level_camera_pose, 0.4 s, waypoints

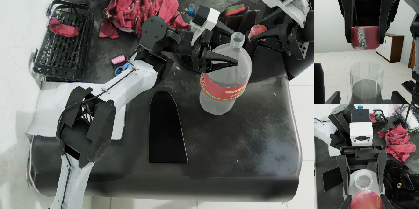R 175 503 387, -77 55 32, 38 0 92, 34. L 142 575 396, 94 -12 -31, -31 0 -95, 65. Camera 870, -6 91 42, 100 7 0
R544626347423555532538500592034 L535644349594488469469500405065

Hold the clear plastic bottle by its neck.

R538626348423555532538500592024 L535644349594488469469500405061
